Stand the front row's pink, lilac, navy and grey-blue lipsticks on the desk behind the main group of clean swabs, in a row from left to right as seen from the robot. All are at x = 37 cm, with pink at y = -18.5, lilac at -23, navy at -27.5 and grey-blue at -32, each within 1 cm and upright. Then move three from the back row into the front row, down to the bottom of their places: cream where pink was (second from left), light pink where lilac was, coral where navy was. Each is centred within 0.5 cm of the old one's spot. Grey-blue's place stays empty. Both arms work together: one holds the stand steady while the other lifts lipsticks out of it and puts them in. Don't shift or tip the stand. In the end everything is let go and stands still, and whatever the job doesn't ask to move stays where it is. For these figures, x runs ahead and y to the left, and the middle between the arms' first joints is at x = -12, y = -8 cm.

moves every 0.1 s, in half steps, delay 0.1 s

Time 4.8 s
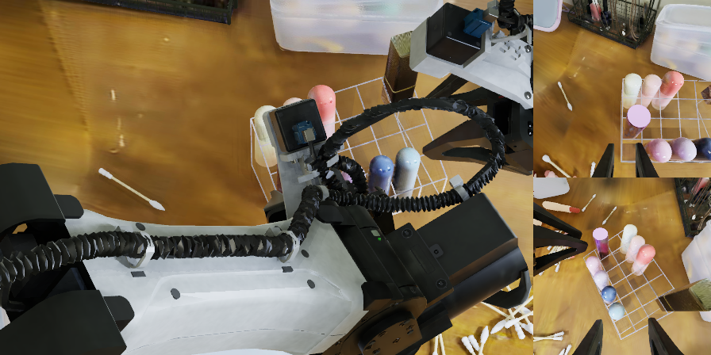C559 R532665363426566514512491599040 L503670352474552581594495534019

R475516492494496513500
R474514490492496513500
R476514487490496514500
R478510489490496514500
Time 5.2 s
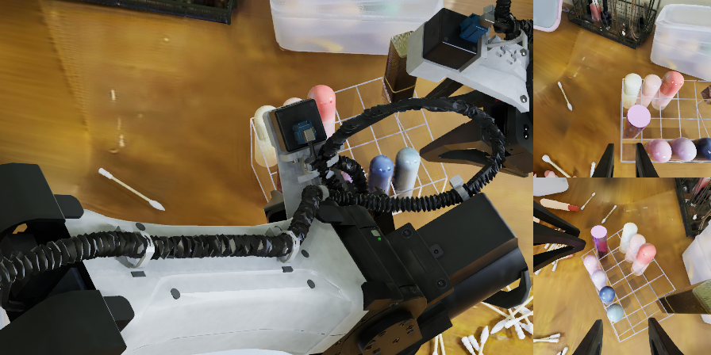C559 R531666363426565515511490599040 L503670352474552581594495534019

R478510489490496512500
R478508489492496511500
R478504489492496511500
R482500488494498511500
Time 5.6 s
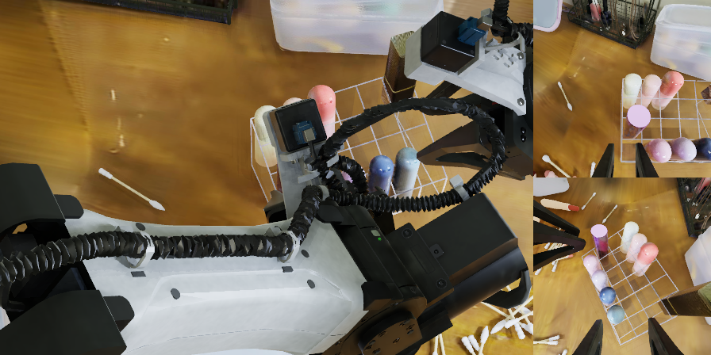C559 R531667363425565514510491599040 L503670352474552581594495534019

R488498490493498509500
R492498489493500505500
R497500490494500503500
R499500494
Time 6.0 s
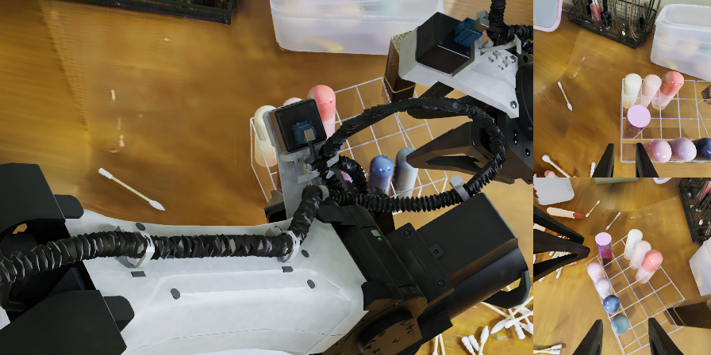C559 R529667362422562512510494599040 L503670352474552581594495534019

hold
hold
hold
hold
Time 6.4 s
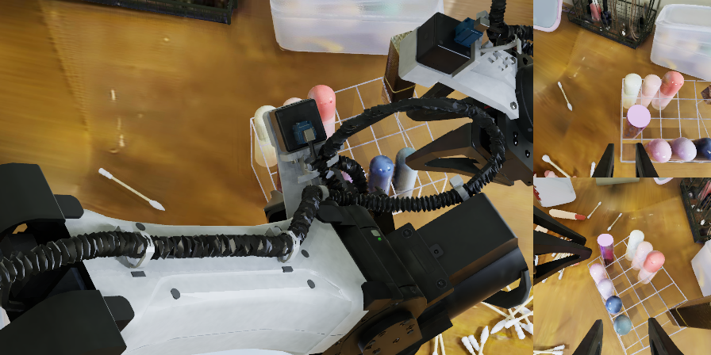C559 R528667362422561511510495599040 L503670352474552581594495534019

R500508500 L500506500
R498514500496500501500 L498512500498500502500
R496532499492500501500 L496522503496500503500
R496544499490498501500 L494532503494500503500
R496540499490500501500 L494526503
R498536500492500501500 L496532503494500501500
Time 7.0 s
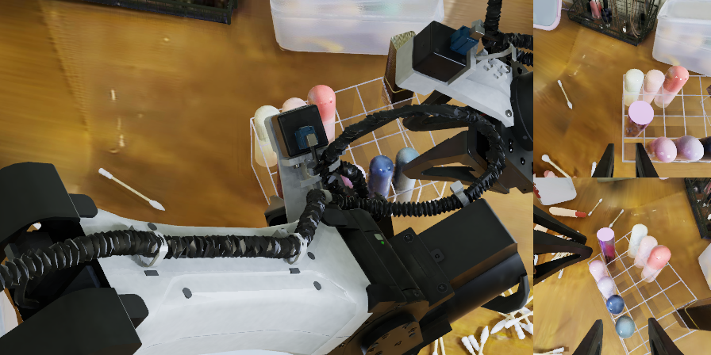C559 R528671361421561508509499600040 L503672352473553580594498534019

R498526502 L496534503494500501500
R498522502 L496534503494500501500
R498518502 L496532503
R501514504 L497528505496500501500
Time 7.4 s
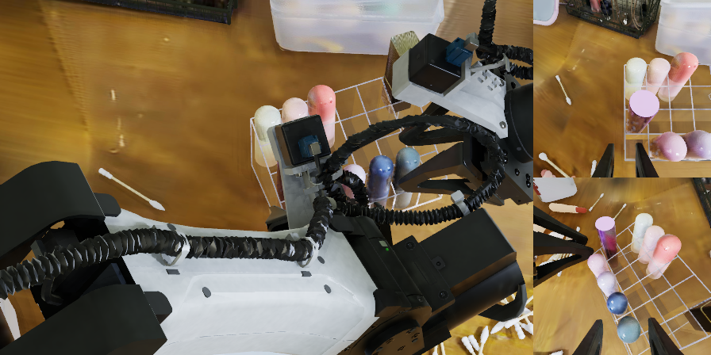C559 R528674361421561506509502600040 L503676352472554579594500533019

R501510506 L497528505
R501510508 L494530503494500501500
R501510508 L495528505
R501510508 L495526505
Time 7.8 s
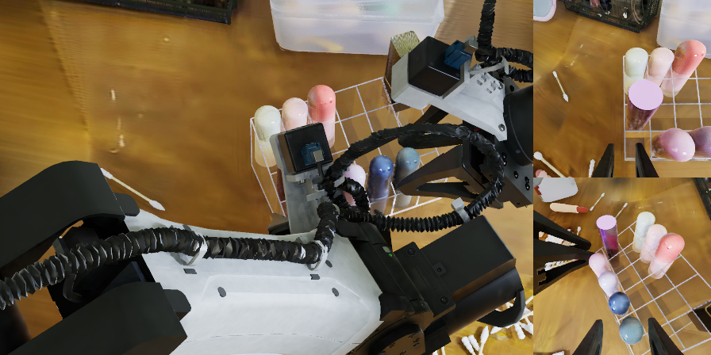C559 R528675361421561506509502600040 L503679352471555578594502533019

R501508508 L495522505
R501504506 L493518505
L492514503
L490514503
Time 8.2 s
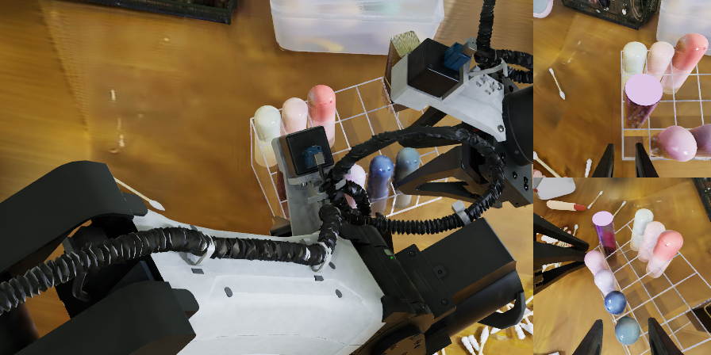C559 R528676361421561507509501600040 L504680352472555578594501533019

L490514503
L490514503
L490514501
L492512499
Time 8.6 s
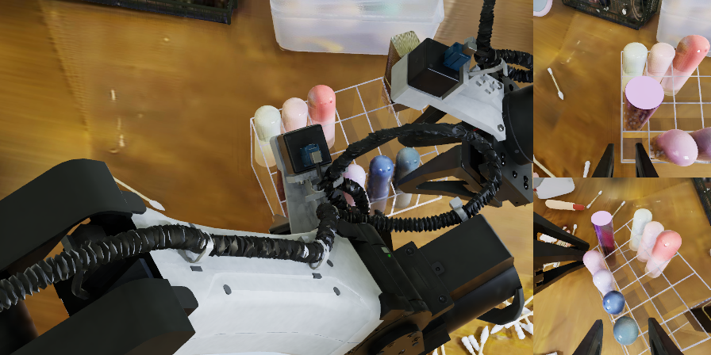C559 R528676362421561507509501600040 L503680353472555578594500534019

L493512497495500505500
L493512497495502505500
L493510497495502505500
L495510497494500503500
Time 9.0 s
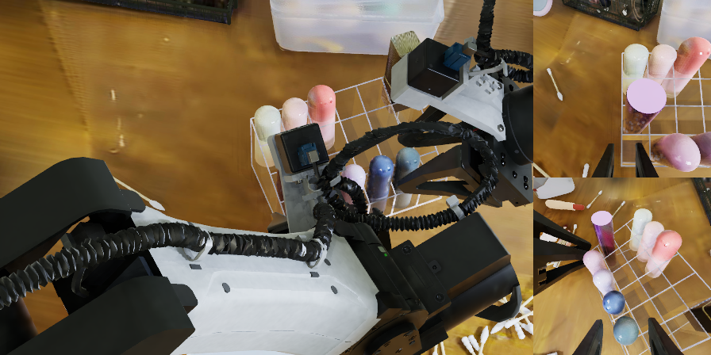C559 R528676362421561507509501600040 L503680353472555579594499534019

L495510495494500503500
L495510495494500503500
L495510495494500503500
L495510495494500503500
L495508495
L495508495
L495508495
L495508497
L495506497
L495506497
L495506497
L495506497
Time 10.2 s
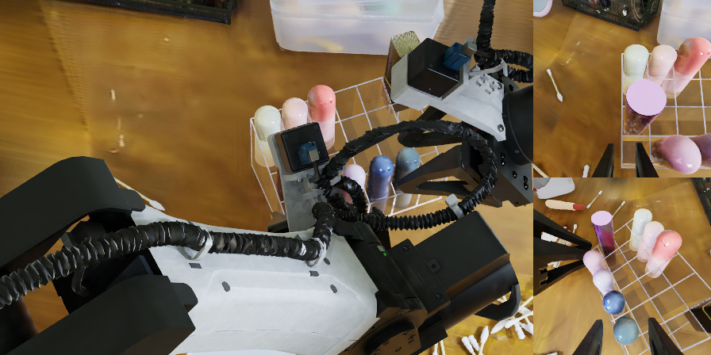C559 R528676362421561507509501600040 L503680353472555579594500534019

L495506497
L495506495
L497506496
R500500500498500500491 L495508497497500505492
R500500500500500500491 L493508497497500505492
R500500500500500500482 L491508495497500505489
R500500500500500500482 L491508495497500507490
R500500500500500500483 L493508495497500505495
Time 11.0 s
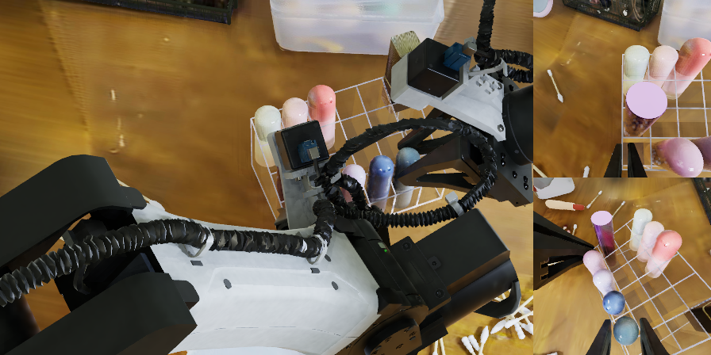C559 R528676362421561507509501600023 L503680354471555578594501534004

R500500500500500500486 L497508494
R500500500500500500491 L497508494
R500500500500500500491 L497508494
R500480500504500499491 L497508494
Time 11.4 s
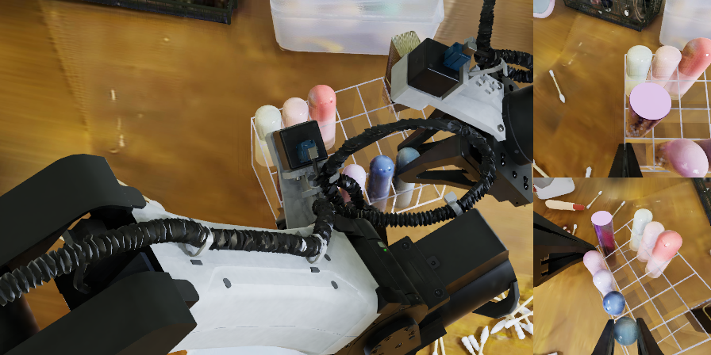C559 R528676362421561507509501600020 L502680354471555578594501535001

R500458500508500499490 L497508494
R500430498514500498490 L497508494
R499400494520500497490 L497508494
R499394494522500497490 L497508494
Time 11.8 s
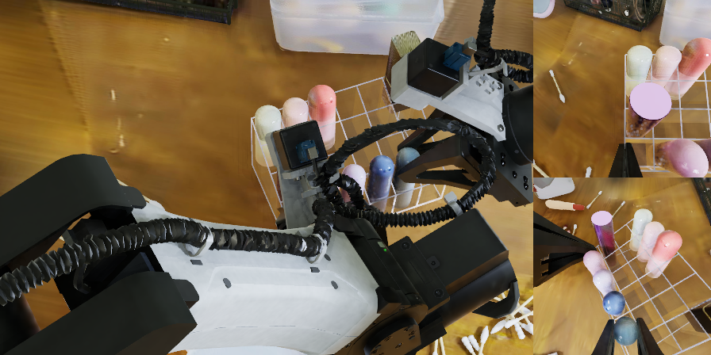C559 R528675362421561507509500600020 L502680354471555578594501535001

R499382492522500497490 L497508494
R499386490520500497490 L497508494
R503382495528504496490 L497508494
R509370505538506495490 L497508494
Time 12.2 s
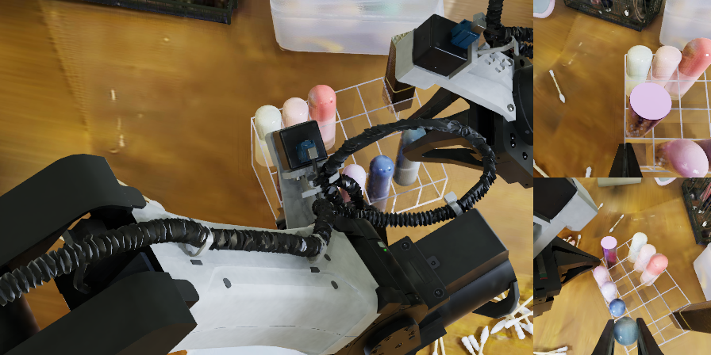C559 R528665361422561511510495599020 L502680354471555578594501535001

R522382509538518495490 L497508494
R535404517538526497490 L497508494
R547440515526538500490 L497508494
R562460521520546501490 L497508494
